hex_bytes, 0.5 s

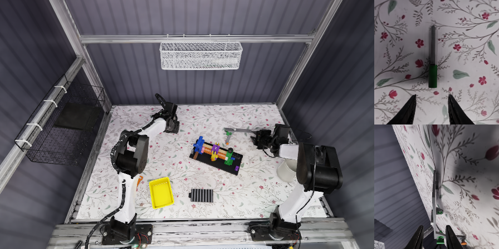R 362 803 581, -34 55 77, -9 79 -61, 31. L -87 816 636, 8 86 50, 99 0 -15, 42. Camera 872, 0 78 63, 100 0 0

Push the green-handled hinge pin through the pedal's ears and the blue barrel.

8207EB91C80F7E3844AA57F980D9377FB8117FC8C4
